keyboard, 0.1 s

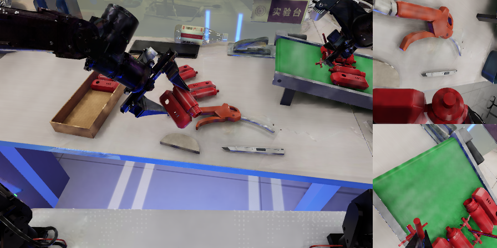R 326 302 525, -13 70 70, 74 -40 54, 4. L -34 359 414, 69 71 14, 69 -70 18, 68. Camera 491, -2 73 69, 100 2 0

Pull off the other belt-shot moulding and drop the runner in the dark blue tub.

R> d27 f3 s10 k2 e1 j1 x4 L> a5 r2 w7 i5 e4 x41
